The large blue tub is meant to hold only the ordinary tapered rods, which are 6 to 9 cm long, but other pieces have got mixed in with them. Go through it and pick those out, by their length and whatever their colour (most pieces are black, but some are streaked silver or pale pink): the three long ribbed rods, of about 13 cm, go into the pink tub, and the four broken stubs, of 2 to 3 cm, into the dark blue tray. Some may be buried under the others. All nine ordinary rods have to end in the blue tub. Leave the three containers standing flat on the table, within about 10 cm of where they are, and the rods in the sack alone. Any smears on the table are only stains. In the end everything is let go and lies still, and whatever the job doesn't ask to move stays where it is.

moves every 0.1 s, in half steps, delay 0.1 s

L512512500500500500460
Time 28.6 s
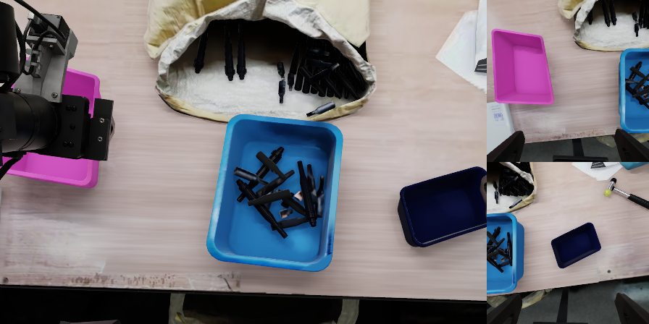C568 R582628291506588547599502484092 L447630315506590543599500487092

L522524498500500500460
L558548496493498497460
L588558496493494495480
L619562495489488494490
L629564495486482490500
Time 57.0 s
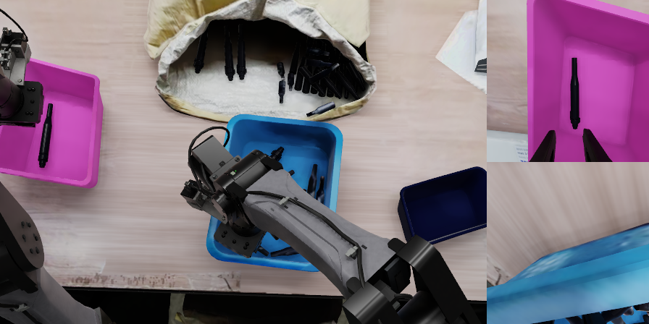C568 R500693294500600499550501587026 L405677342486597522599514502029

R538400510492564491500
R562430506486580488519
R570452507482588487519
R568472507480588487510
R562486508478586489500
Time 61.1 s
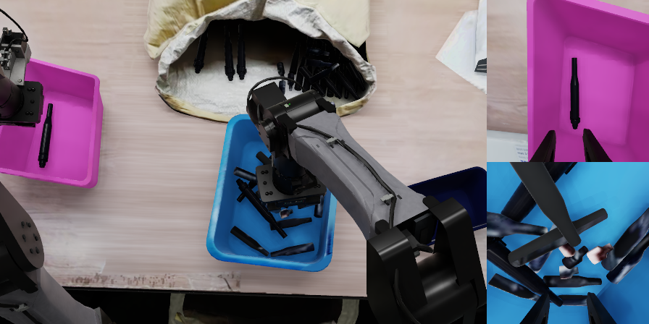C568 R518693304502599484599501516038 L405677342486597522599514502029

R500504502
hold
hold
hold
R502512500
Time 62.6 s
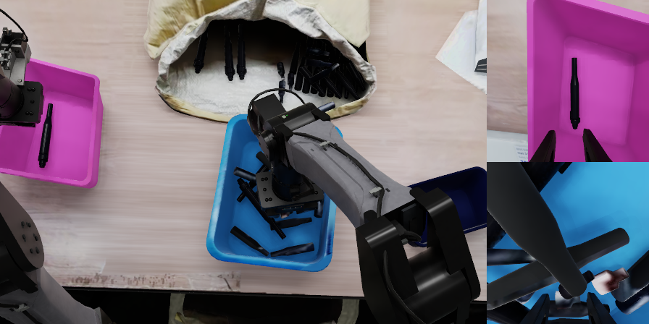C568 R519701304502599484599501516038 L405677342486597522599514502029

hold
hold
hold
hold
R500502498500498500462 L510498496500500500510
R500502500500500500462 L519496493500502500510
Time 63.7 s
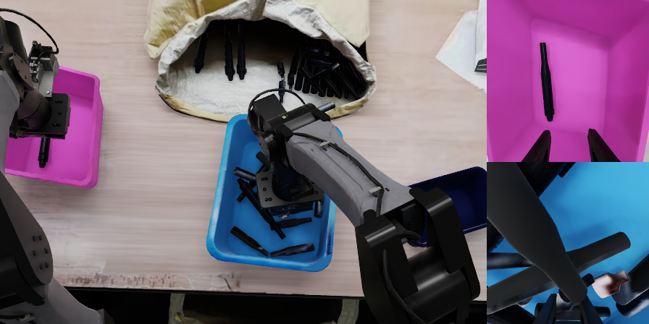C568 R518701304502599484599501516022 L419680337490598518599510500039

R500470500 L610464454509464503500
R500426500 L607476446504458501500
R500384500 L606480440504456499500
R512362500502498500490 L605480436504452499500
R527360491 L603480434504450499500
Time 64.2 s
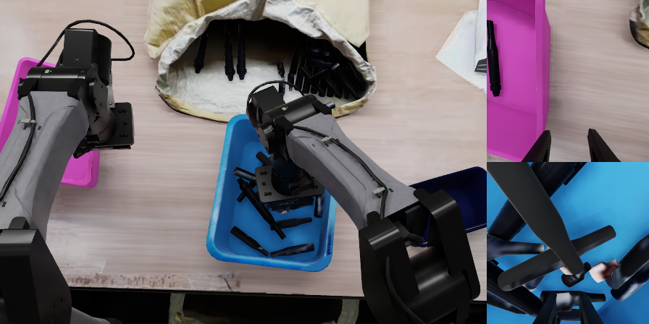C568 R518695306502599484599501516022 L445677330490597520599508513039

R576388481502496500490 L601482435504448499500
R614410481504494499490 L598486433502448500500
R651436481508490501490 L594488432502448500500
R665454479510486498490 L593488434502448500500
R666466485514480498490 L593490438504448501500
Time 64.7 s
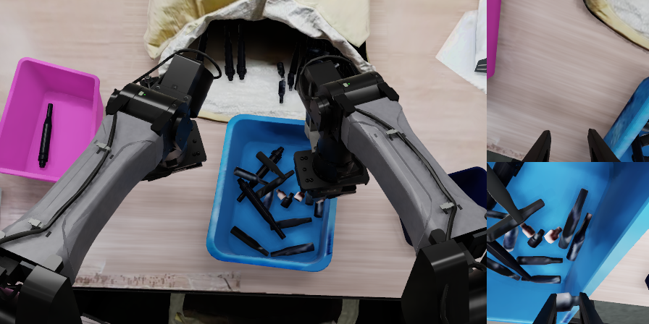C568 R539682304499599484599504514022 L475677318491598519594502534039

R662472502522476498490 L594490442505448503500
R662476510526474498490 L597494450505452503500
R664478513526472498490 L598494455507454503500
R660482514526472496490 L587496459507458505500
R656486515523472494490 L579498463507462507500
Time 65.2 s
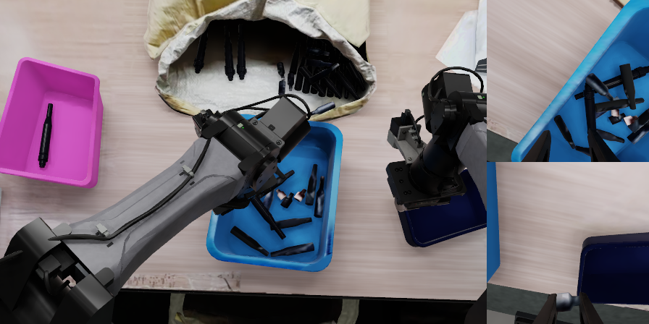C568 R573683303495599490598507519022 L500679307491598517586499551039

R632492511521474492490 L558500470506470509500
R611498512517476493490 L543502477506476509500
R573504512511478492490 L518502485506482509500
R547510515507482493490 L503500491506486511500
R525504516507488493490 L492494499506490511500
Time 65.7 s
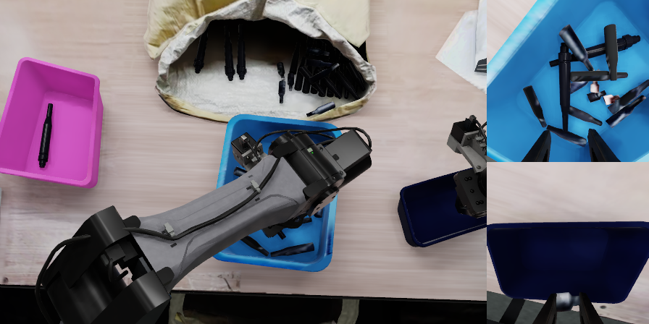C568 R592685302495600497596505526022 L512682302490598516581498559039

R516496514507492493490 L488490504506494511500
R512492510505496493490 L487486506506496509500
R511492506503496493490 L487484506506496509500
R511492504503498493490 L487484504506496509500
R511492504503498493490 L487484504506496509500
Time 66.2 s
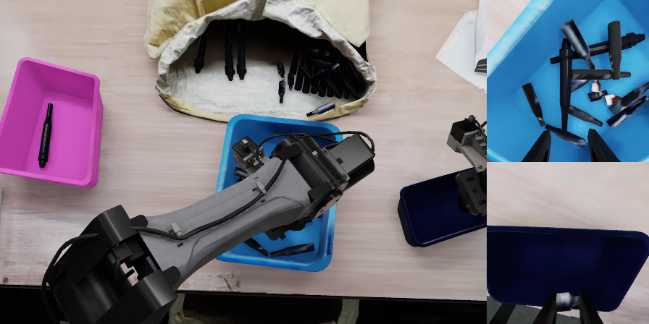C568 R594686304496600498595504531022 L513683301489598516579499561039

R509492503 L486488502504498510500
R509492503 L486494500501500508500
R504492501 L489498498501500506500
R504492501 L494500499
R502492502
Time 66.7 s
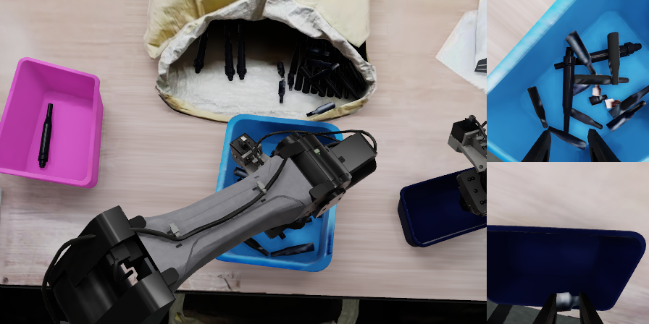C568 R595686304498600499595502531022 L511681302485597518578500562039

R500492502
R500492502
R500492502
R500492502
R500494502
R500494502
R500494502
R500494502
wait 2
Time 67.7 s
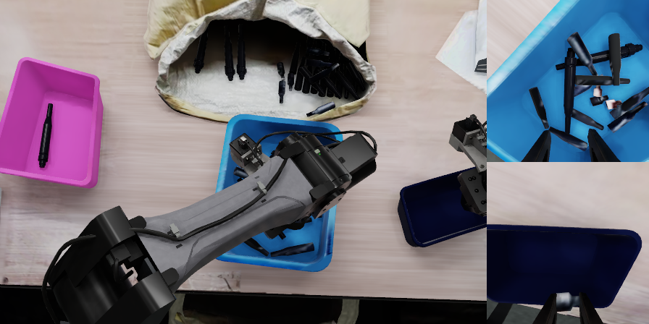C568 R595685304499600499595501531022 L511681302485597519578501562039

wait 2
R503518506 L496514503500502500492
R508536509 L493526507500504500492
R508558509 L489548510500506500495
R504576501 L491560510500508500500
R499584496493500505490 L494562513500508498500
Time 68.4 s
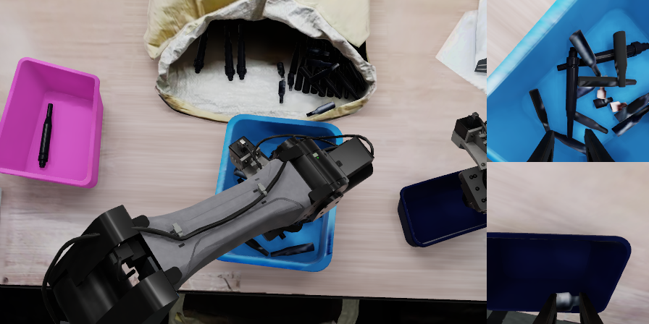C568 R596687306500600503595499531022 L510684301484597518579502561032

R498576498491500506490 L499548516501508496500
R498564498493500505490 L501540518503506495500
R495554495493500505490 L502534514503504495500
R494550491493500505490 L502534512
R492548489491500506490 L500532510
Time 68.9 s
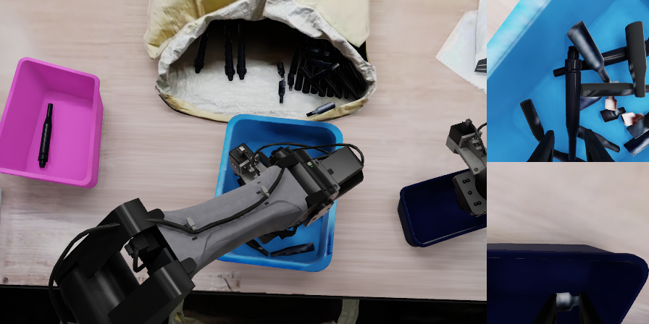C568 R597693307501600504595498531022 L509692302484597518581502559032

R492548489491498506490 L499530508
R492548487489498506490 L497524509
R491546485489498506490 L497522509
R490544486489500506490 L497524509
R490540486489500506490 L495522507
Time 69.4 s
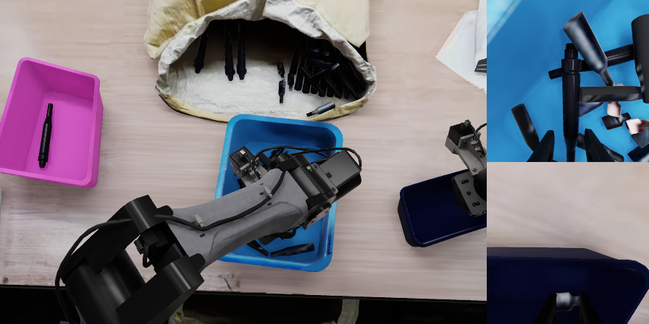C568 R597694307501600504595498531022 L510695302485597519581501559032

R490540486489500506490 L495520505
R490540486489500506490 L495514507
R490534486489500506490 L495512507
R492520491494500503490 L495510507
R496504499 L495510505
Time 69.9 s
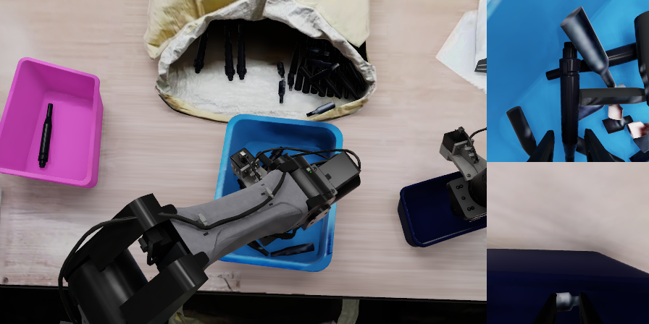C568 R596699305499600500595501531022 L510697303485597519581501559032

L495508505
L497506505
L498502502
hold
hold
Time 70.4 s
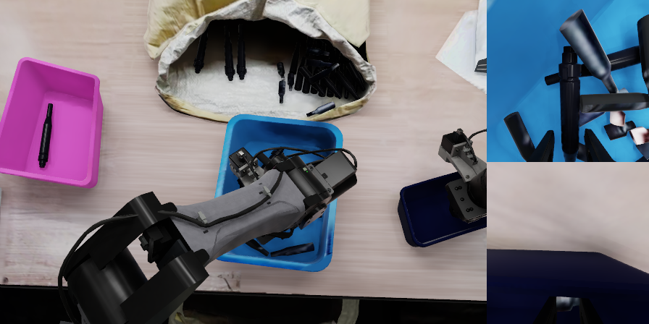C568 R596700305499600499595501531022 L509698303486597519581501558032

hold
hold
R502498502500500500517 L500500500500500500468
R502498502500500500517 L500500500500500500468
R500498502500500500515 L500500500500500500487
L500500500500500500486
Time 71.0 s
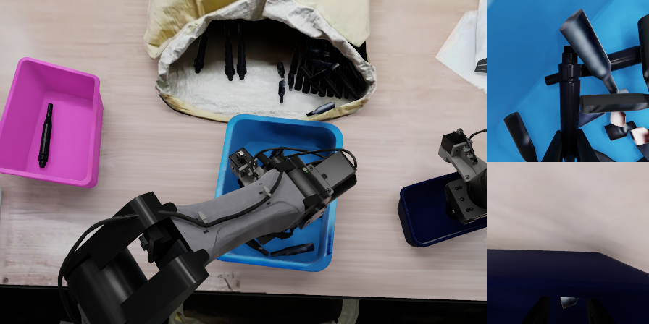C568 R596700305499600499595501531038 L509698303486597519581501558014

L500500500500500500486
hold
R502488500 L499484496
R502478500 L501468492
R500450500 L501424492
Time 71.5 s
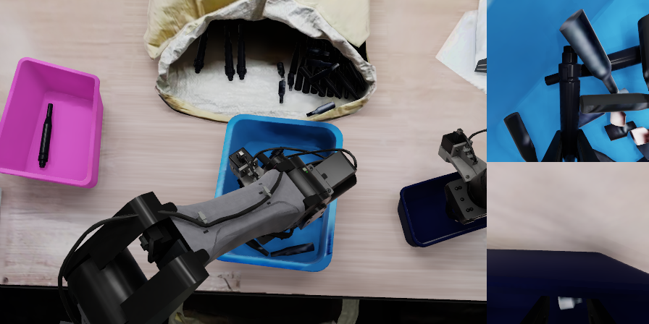C568 R596700305499600499595501531038 L509698303486597519581501558014

R498424500 L502378489
R484404499500496502500 L495352497
R470394493500492502500 L482344499501502496490
R433402489500482502516 L428382506498508502490
R401414490500474502516 L386418519495512507490
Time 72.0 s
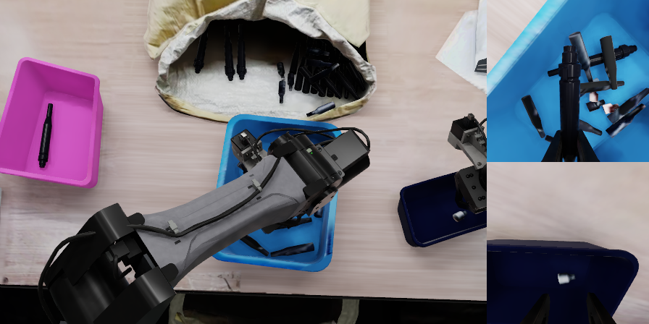C568 R596688307500600501595500532041 L510681305488597521582498557014

R377434490501466504509 L349446531493520509490
R371446493503464504500 L337464533492530511490
R371458493503464506500 L339474535491540510490
R369466491503462508500 L349476541493548507490
R368476489504460510500 L358480546497554505490
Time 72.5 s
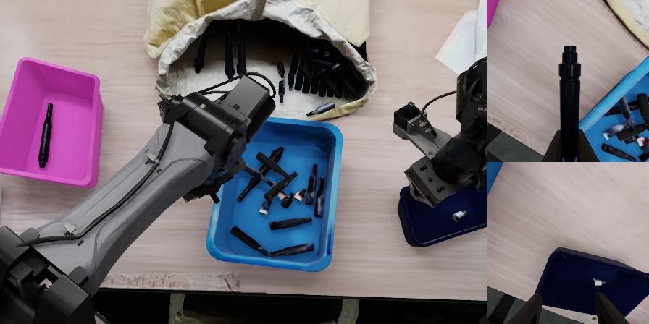C568 R572679309500600503583499556053 L478674314482597517585506552014

R367480490504460510500 L367480554500558502490
R365484490504460512500 L374482559502560500490
R365486492502458512500 L375484565504560499490
R366488498504462512500 L376486569506560499490
R367492504504464512500 L377490575508558499490
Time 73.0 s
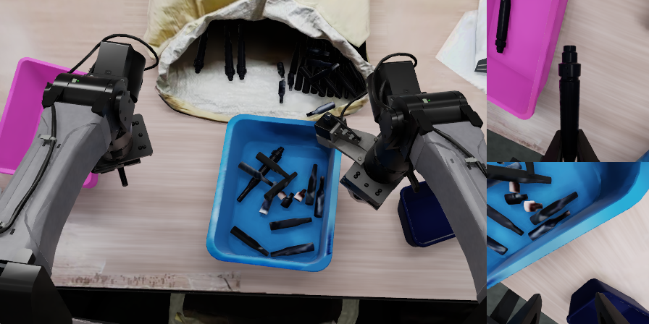C568 R546677309496600504563499578053 L445675322481597514594514532014

R376502508502470512500 L380494583508556499490
R386514509500476510500 L381492593512552500490
R408520509500486510500 L401492589516544499490
R421520513502492510500 L418494582518538497490
R441516514502498510500 L451494569518528497490
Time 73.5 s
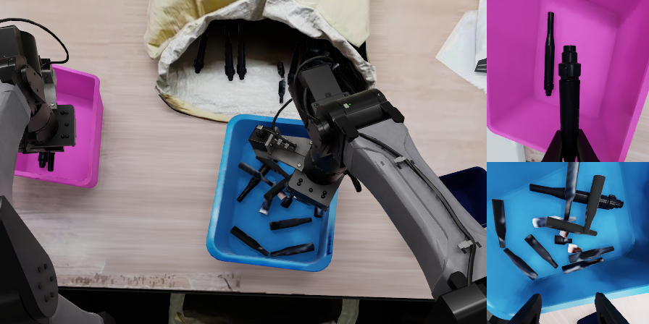C568 R525678308493600503546500589053 L417679330482598513598516511014

R456514515501500508500 L471492559517522495490
R470508513503502508500 L494484550517516495490
R478504512503502508500 L504478546519512495490
R479502509501502508500 L505474544519508495490
R483502507501502508500 L505474542517504495490
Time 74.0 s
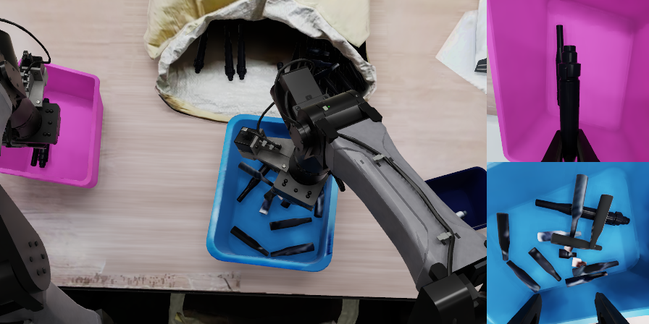C568 R521681309493600503544500590053 L411682333484598514599516502014

R483502505501502508500 L506476537517504495490
R483502505501502508500 L504474538517504495490
R485502505499502506500 L505480532513502496490
R488502502 L504484522510502498490
R492502501 L502492512
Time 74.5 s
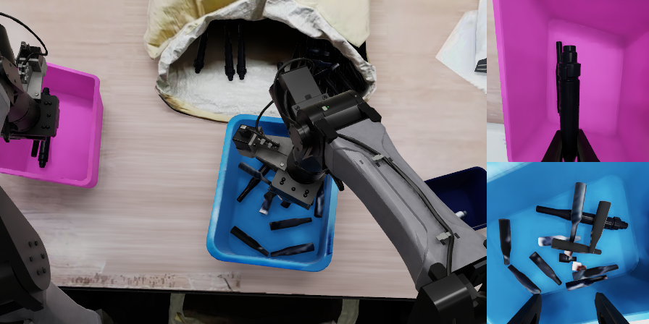C568 R519681310490599503545501589053 L411679338486597521599514501014

R496498501
R498496502
R500496502
hold
hold
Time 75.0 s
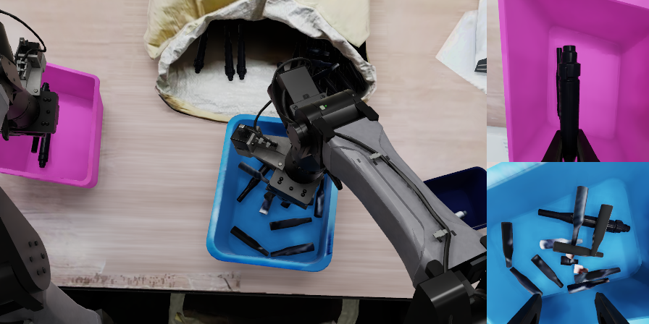C568 R519681310489599503546502589053 L411678338486597522599514501014

hold
hold
R500510500502500500490 L504516497
R500522498502498500490 L506532499
R501542496500498498494 L506558497
R503558491 L507578491
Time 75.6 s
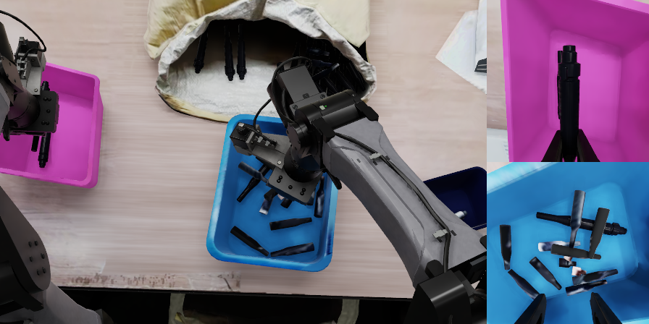C568 R518681311489599505546501589045 L411680339486596524599514501014

R504562489 L507580493
R503552493 L506564497
R503544493 L504552501
R503538495 L504544501
R505538491 L505546495
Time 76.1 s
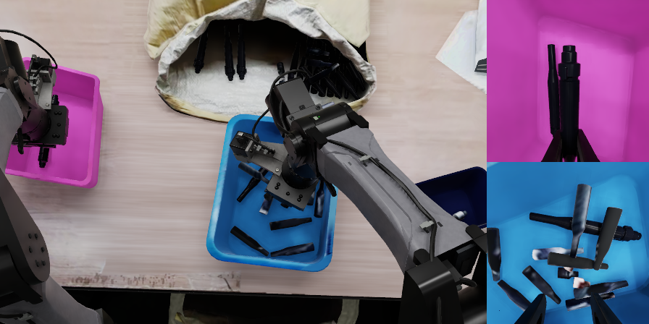C568 R518689311489599505545501589044 L411690339486596524599514501014

R506538489 L507546493
R506536489 L507542491
R506532489 L507536491
R506530489 L508536489
R508532487 L508538489
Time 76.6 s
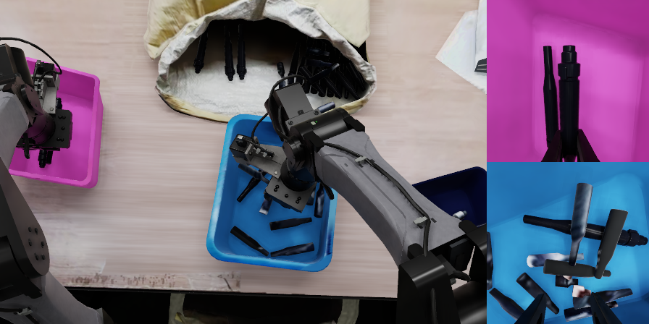C568 R518692311488599505545501589044 L411694340486596524599515501014

R508532487 L508538487494498499490
R508528487 L508532487494498499490
R508524487 L508526487494498499490
R508520487 L508522487494498499490
R510520484 L510522486494498499490
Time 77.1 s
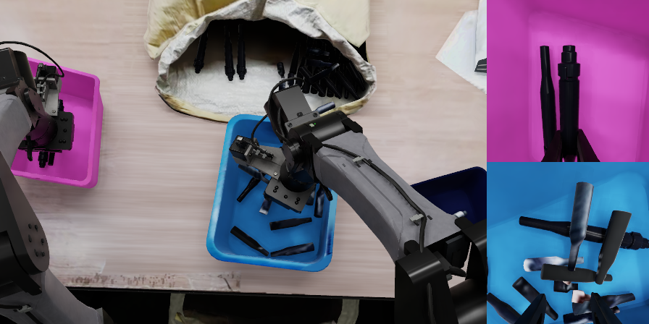C568 R518693312488599506546500589044 L411697340486596525599515501014

R510520484 L508520485494498499490
R508516487 L504512489
R505508493 L499504496
R504504497 L496500499
hold
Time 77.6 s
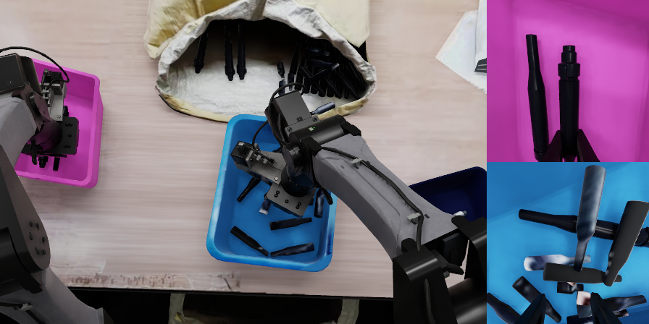C568 R518696310489599503545502589044 L412699338487597522599514501014

R502508500
R502514502
R502518502
R502520502
R500518502
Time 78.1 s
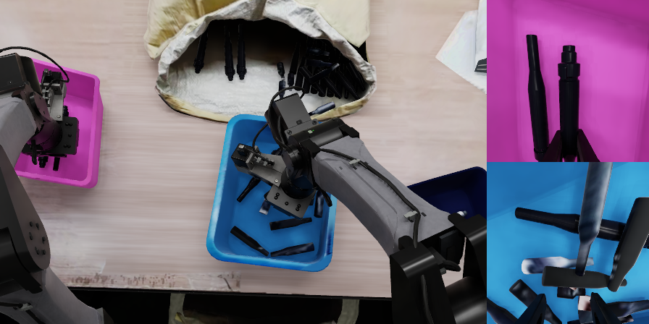C568 R519698309490599503546502589044 L412699338487597522599514501014

R501518504
R501514504
R501508504
hold
hold
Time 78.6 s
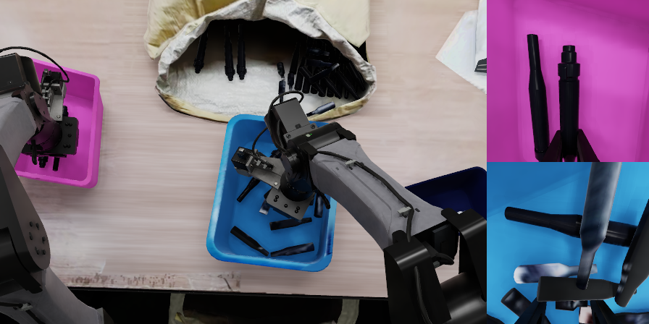C568 R519701309489599503546502589044 L412699338486597522599514501014

hold
hold
hold
R502500500502498500460 L500500500500500500516
R502500500502498500460 L500500500500500500516
R502500500502498500471 L500500500500500500513
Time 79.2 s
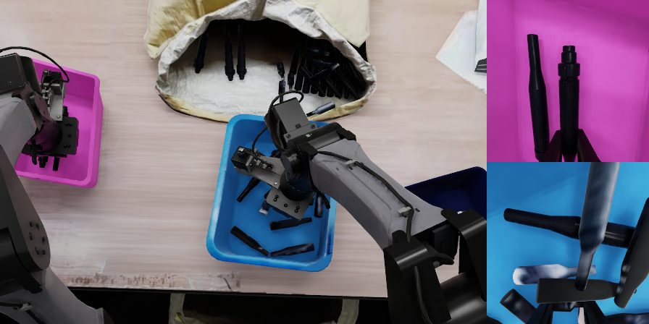C568 R518701310489599503545502589030 L412699338486597522599514501022

R502500500502500500471
R502500500500500500471
hold
R502482500 L502484500
R502462500 L502466500
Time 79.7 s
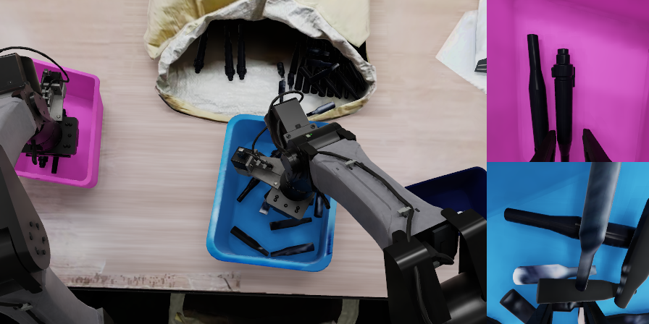C568 R518701310489599503545502589030 L412699338486597522599514501028

R502416500 L502424500
R502368502 L500380502
R523348504504506501490 L517358503504496499500
R548348496505510503490 L534354496504492499500
R605388483503522504490 L586390480501482496510
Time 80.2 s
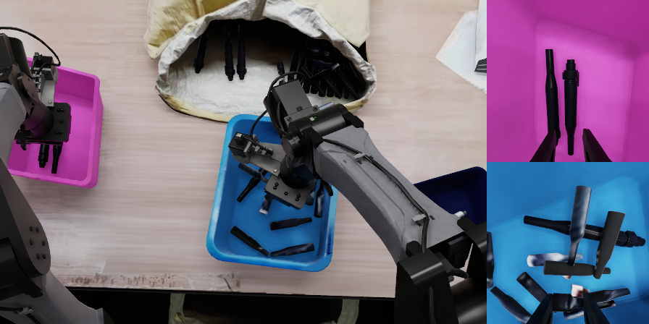C568 R518688312488599505545501589030 L412688341486596523599514502028

R651422481499532504490 L629426469497472494510
R679450481501542506490 L660452463496460490506
R679466477502544510490 L666464461498448490500
R669476478504544512490 L657472456498434490500
R660478486509544515490 L651474457501426492500
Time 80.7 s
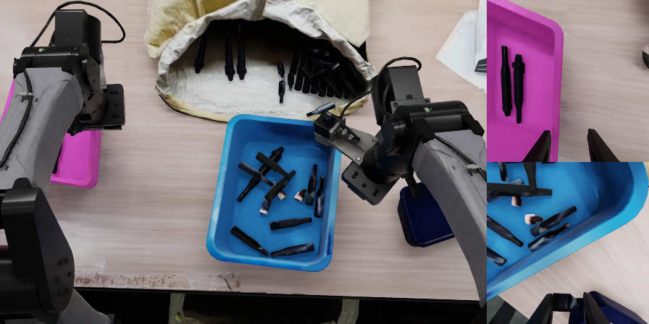C568 R551679311490599509567500574030 L441679340487597521598510514038

R653486495514540514490 L647474459503420491500
R650492500516538514490 L647474470505418493500
R625502508518528511490 L646484474505418493500
R604510513518518509490 L645496470501420496500
R561522514513506508490 L639500469502426498500
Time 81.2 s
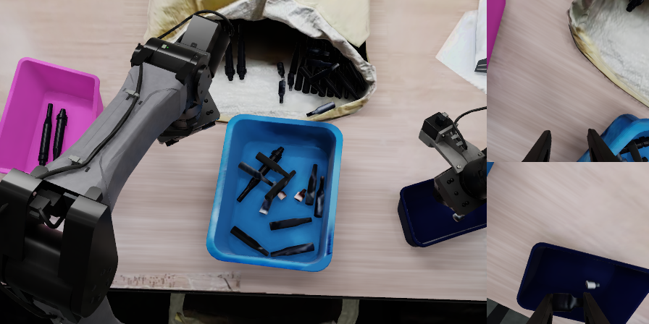C568 R585681307491598516587500550030 L477677336486597519587503549038

R531528513508500509490 L635500470502432498500
R506516511508498509490 L609504470500442500500
R500502512507498507490 L587506472499452504500
R500494510507500507490 L546508474497466507500
R500492510507500507490 L521506478495478509500
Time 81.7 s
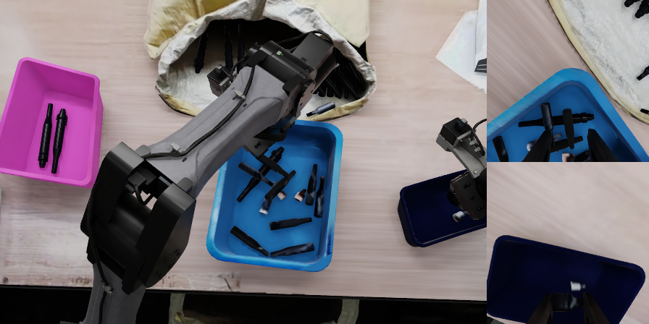C568 R590686308490598518587500549030 L506681334486598517568497573038

R499492508505502507490 L495498481495486509500
R499492506505502507490 L488490486495490509500
R499492506503502506490 L484486488497494509500
R499494506 L486486488495496509500
R499494506 L486488488495498509500
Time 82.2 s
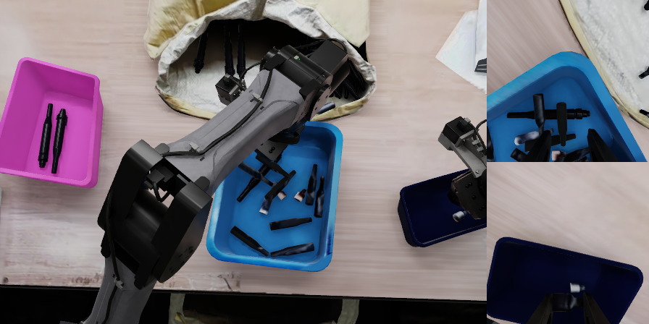C568 R590686309488597520587501549030 L509683333485598516563497578038

R501494504 L486486488495498509500
R503494506 L486490488495500509500
R503494504 L488494488497500509500
R503496504 L490500489497500507500
L497500492
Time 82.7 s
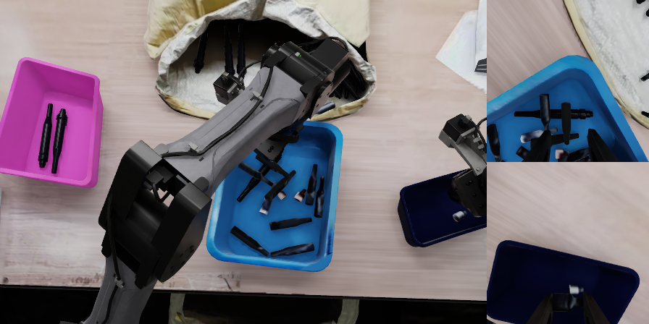C568 R590685310487597521587501549030 L508682332482597515562500579038

hold
hold
hold
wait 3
R499518496 L502512502502500498491
R499536496 L504526501500498498491
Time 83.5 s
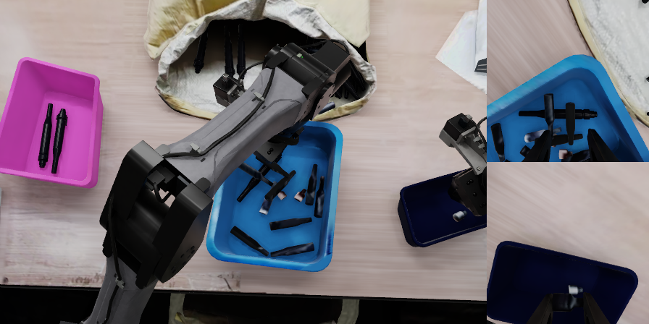C568 R590685310487597521587501549030 L507682331480597514562502579037

R499556496 L504548499500498498494
R499568494 L506566499
R499566496 L506574499500496498500
R502548502 L509558505
R503532504 L510546509505498495500
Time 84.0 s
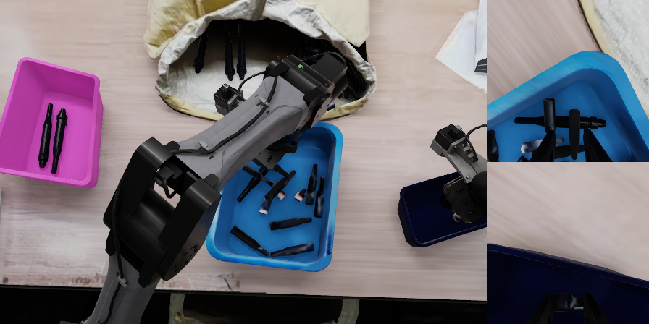C568 R590694309486597518587503549030 L506689330478597512561504579030

R504524501 L509540507505498495500
R502524498 L507538505503500495500
R499526494 L505538503
R499526494 L505536503
R499522494 L503532504
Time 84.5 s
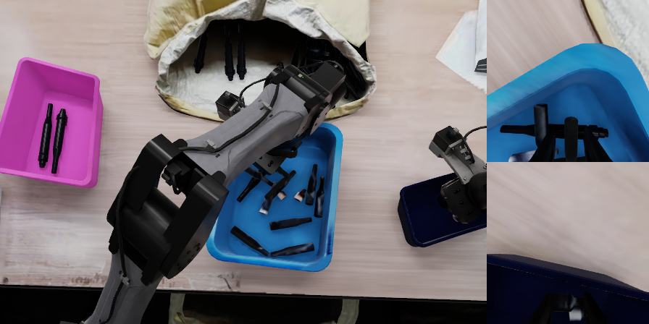C568 R590696310487597520587501549030 L507694330479597513560502580030

R499518494 L503530504
R499516492 L502532502
R496516490 L500530500
R497512492 L500526500
R500506498 L500520500
